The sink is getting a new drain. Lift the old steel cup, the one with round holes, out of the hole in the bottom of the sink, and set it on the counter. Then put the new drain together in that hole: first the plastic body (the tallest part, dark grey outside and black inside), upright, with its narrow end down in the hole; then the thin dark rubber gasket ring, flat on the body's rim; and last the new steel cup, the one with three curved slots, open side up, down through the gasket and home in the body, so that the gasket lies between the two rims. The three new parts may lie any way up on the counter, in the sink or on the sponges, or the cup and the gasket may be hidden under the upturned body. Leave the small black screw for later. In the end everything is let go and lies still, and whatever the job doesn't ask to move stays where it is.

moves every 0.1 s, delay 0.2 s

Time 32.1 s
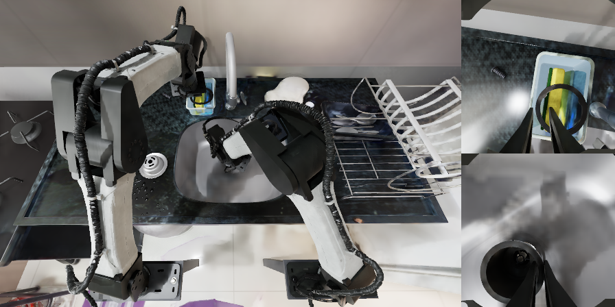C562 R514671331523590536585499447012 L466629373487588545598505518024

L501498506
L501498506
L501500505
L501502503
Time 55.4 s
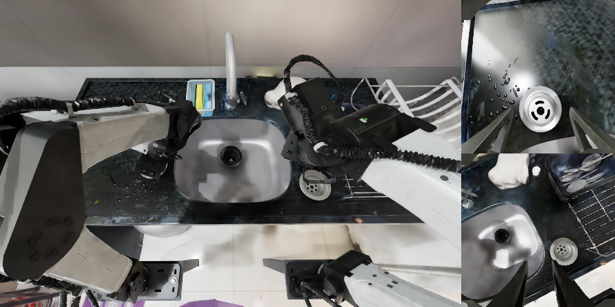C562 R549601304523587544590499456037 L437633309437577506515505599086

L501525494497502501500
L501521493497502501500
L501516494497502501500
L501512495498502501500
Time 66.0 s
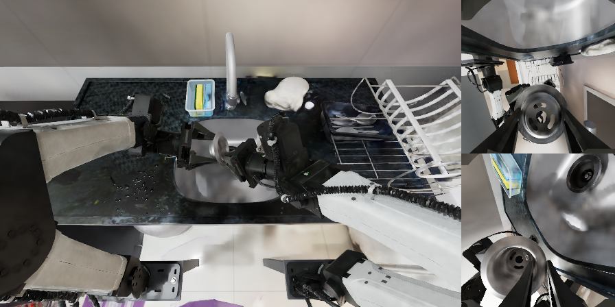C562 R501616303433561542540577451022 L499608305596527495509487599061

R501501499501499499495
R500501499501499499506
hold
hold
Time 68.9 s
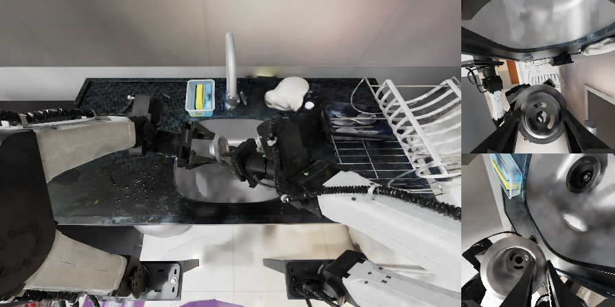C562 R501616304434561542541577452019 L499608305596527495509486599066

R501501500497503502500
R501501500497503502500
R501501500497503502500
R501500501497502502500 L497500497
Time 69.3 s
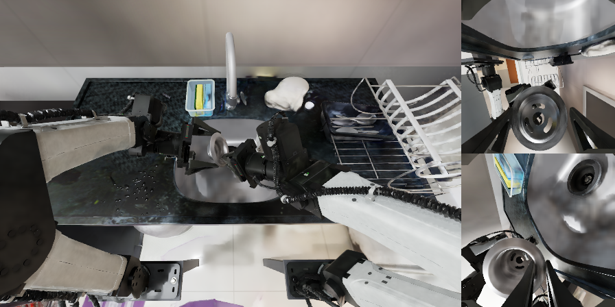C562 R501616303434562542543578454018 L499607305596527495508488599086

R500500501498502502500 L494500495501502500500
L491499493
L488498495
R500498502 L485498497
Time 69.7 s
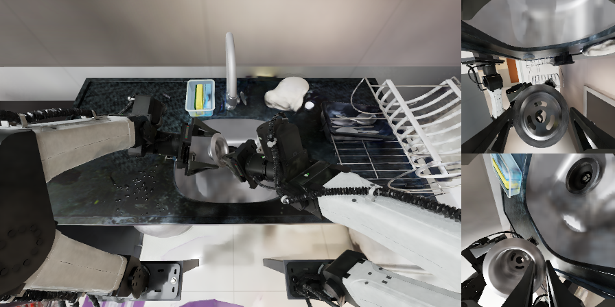C562 R501616303434562542541577452018 L498607304596526494509489599086

R499498502 L483500497
R499498502 L482502497502502503500
R499498501 L481504495502503504500
R499498501 L479507493506507510500
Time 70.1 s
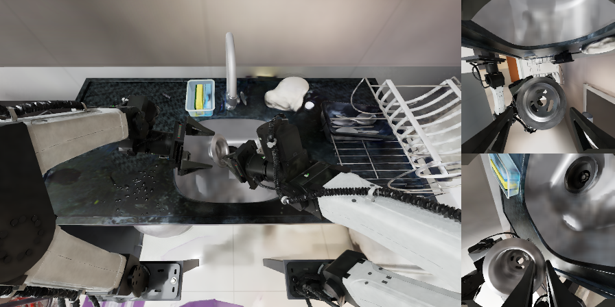C562 R501616303434562542541577450018 L494605304596526494509488599086

R498498501 L477509492510510516500
R498498501 L475510493517515524500
R499498501 L473510492521519529500
L471510491523522532500
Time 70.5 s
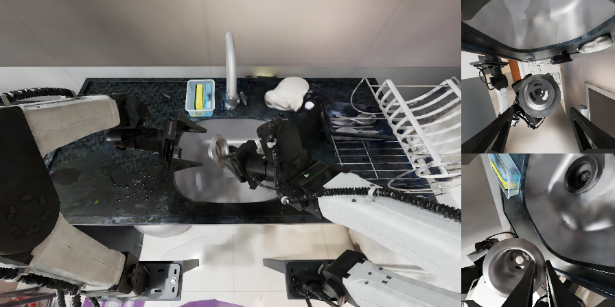C562 R501616303434562542541577451018 L489604305595532493513481597086

L469509489525523534500
L467506488526523535500
L466502489528524536500
L466498491529524536500
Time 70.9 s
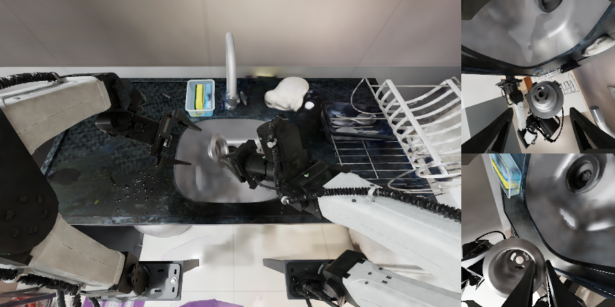C562 R501616303433562542540577451018 L482607305582556488535466587086

L465498494529524537500
R510517504498504487500 L464499494529524537500
R520534507496508474500 L463498497529524537500
R523547510494510462500 L461497500530524538500
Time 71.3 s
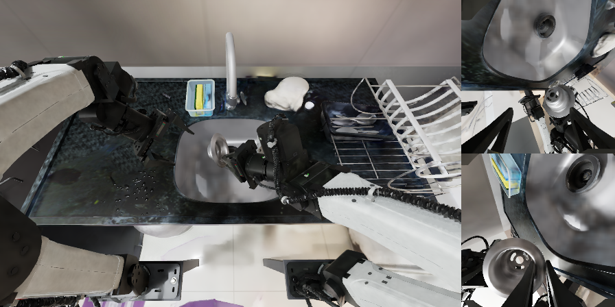C562 R501616303433562542540577451018 L474607303561579494561458567086

R522552511493510455500 L460497502531524538500
R522552510493509452500 L459499503531524539500
R524551510494509450500 L457499503531523539500
R528552509494509450500 L458498504531522538500
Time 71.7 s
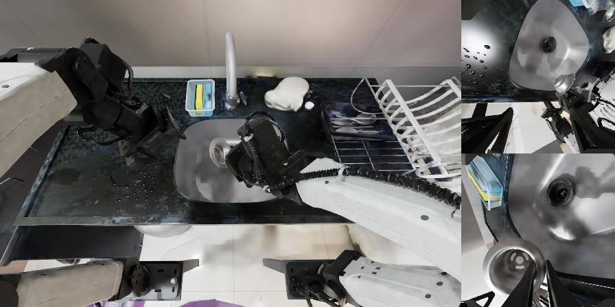C562 R503625305451577542553564444018 L466605302540592505581462544086

R529552507494509451500 L458495506531521537500
R531551506494508453500 L462494506528518534500
R531548505494508455500 L466494506525516531500
R529543504494507459500 L472496507520511525500
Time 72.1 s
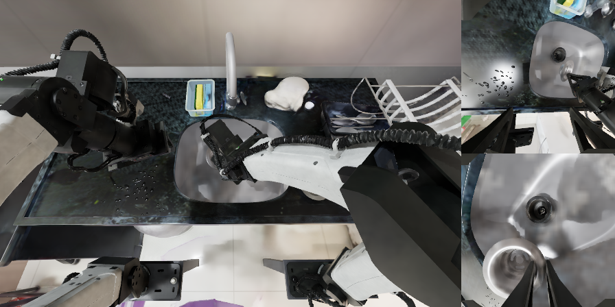C562 R503640311492593537571532437018 L456605300515595527597480515086

R527538503495506463500 L476497507516508521500
R525528500496504469500 L481496510512505516500
R523520497497503474500 L484496511510503513500
R523509494497502479500 L486496512508501511500
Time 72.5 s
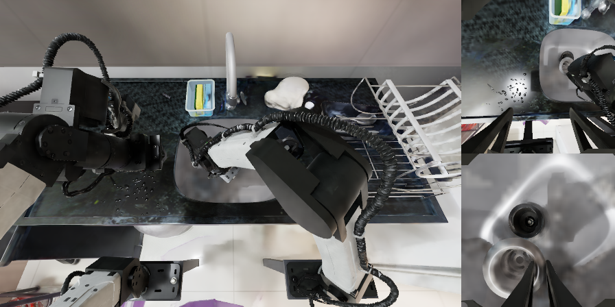C562 R503654316519593532573509432018 L451605298505592539600494502086

R523503492498501482500 L486497510507500510500
R524500490498501484500 L487497510507500510500
R523501489498500485500 L487497510507500510500
R522501489497500485500 L488496508506499508500
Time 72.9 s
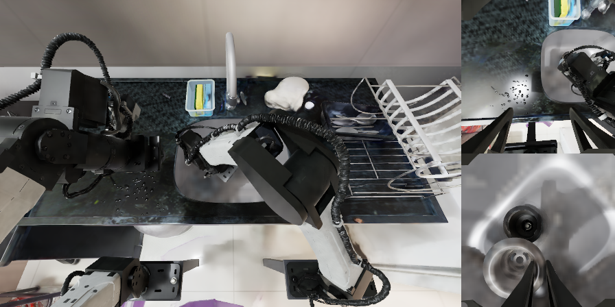C562 R503657317526591531572503431018 L450604299503591541600497500086

R522501489497500485500 L491496507505499506500
R520502490497500487500 L493497505503499504500
R518501491497500489500 L496499502501499502500
R514500493498500492500
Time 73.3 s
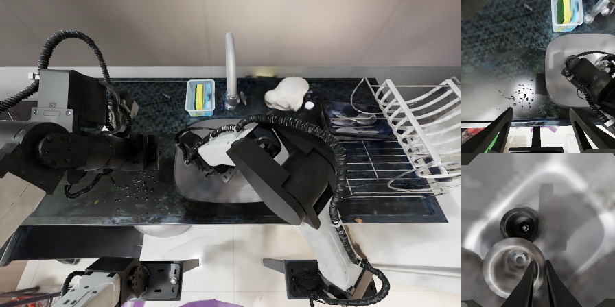C562 R504657317530590531572500431018 L448604301498589545600502499086

R509499495498500495500
R505499497498500497500
R502500498
hold
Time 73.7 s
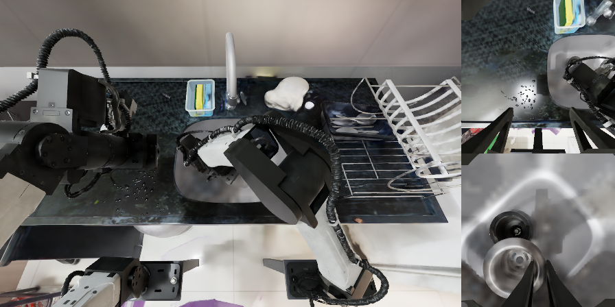C562 R507657315537588530572493431018 L447603302496588547600505500086

L501501499
hold
hold
hold
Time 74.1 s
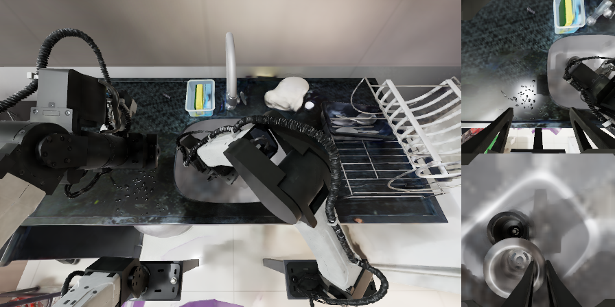C562 R508657314539588529572491431018 L447603302496588547600505500086

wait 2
R499503509500499503500
R500505518500497504500
R503507528500498505500
R505508535500499507500
R505508537500500507500
R504508534500499508500
R499508526500498507500
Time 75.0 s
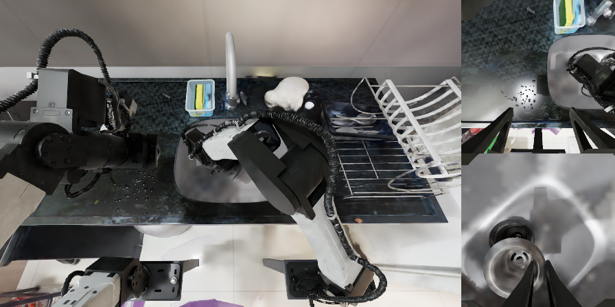C562 R511659321538588528572492431018 L447603302496588547600505500086

R497508519501498506500
R495508513500498505500
R494508509500498505500
R495506508501499505500
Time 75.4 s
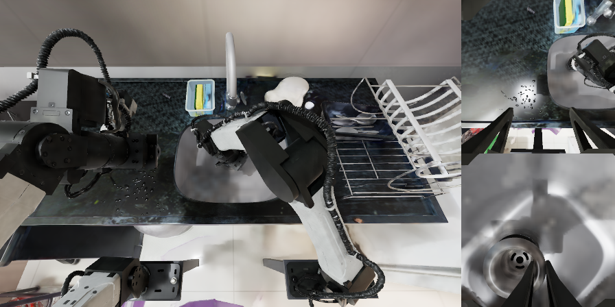C562 R513660327536589528571493430018 L447603302496588547600505500086

R495504507501499505500
R496503507501499505500
R496503506501499504500
R497503506501499504500
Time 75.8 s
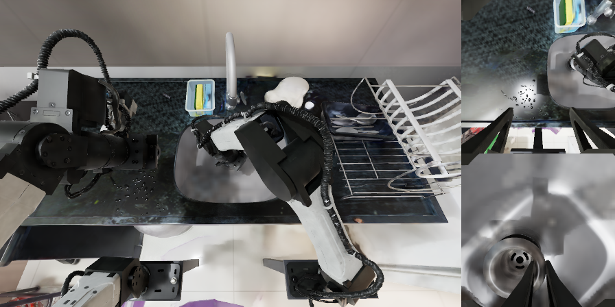C562 R513662328535589528572493431018 L447603302496589546600505500086

R497503506500499504500
R498502505500500504500
R499502503
R499501501
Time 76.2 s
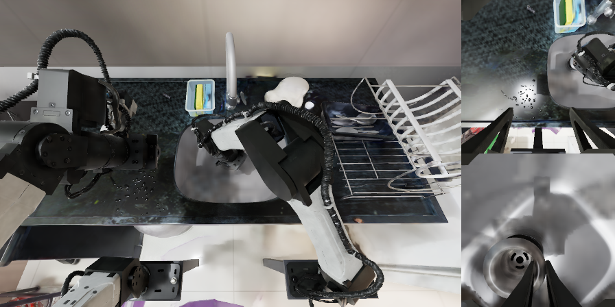C562 R512662329533590529572495431018 L447603302496589546600505500086

hold
hold
hold
R500501498
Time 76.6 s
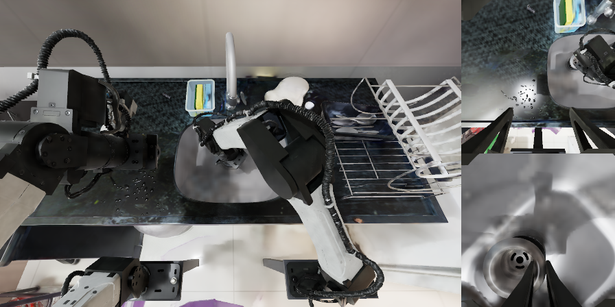C562 R512662330531591529572497431018 L447603302496589546600505500086

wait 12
R501502500
R501505500500500499500
R502507500
R502508500
R501504501
R499501502
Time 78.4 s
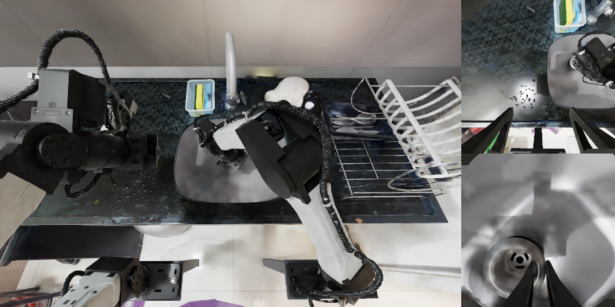C562 R513664329532591527572495431018 L447603302496589546600505500086

R499500502
R499500502
R500500502
R500499502
R500499502
R500499502
